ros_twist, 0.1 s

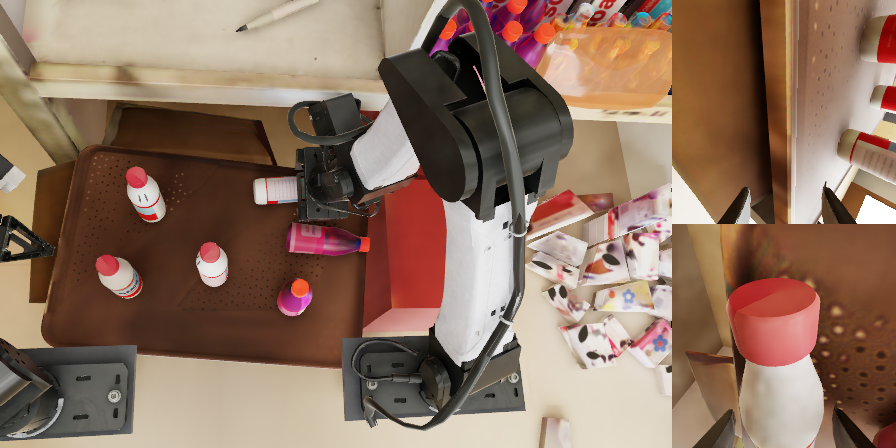R 295 -87 361, 23 27 -94, -97 -5 -25, 58. L 202 290 348, -7 -76 -65, -10 -64 76, 41. Camera -4 12 1184, 28 -17 -95, -5 -99 16

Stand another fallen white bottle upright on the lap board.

right_twist: {linear: {x: 0.003, y: 0.000, z: -0.002}, angular: {x: 0.04, y: -0.05, z: -0.02}}
right_gripper: {position: 0.059}
left_twist: {linear: {x: 0.000, y: 0.000, z: 0.000}, angular: {x: 0.00, y: 0.00, z: 0.00}}
left_gripper: {position: 0.042}
